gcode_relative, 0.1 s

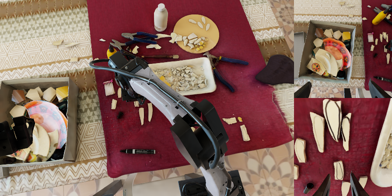R 387 -14 33, 5 1 -100, -3 -100 -1, 32. L 273 281 315, 50 3 -87, 2 -100 -2, 92. Camera 153 -22 743, 30 -4 -95, -17 -98 -1

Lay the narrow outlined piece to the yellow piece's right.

T1 G91 G1 X0.0 Y0.0 Z0.0 A0.0 B0.0 C0.0 S31.1
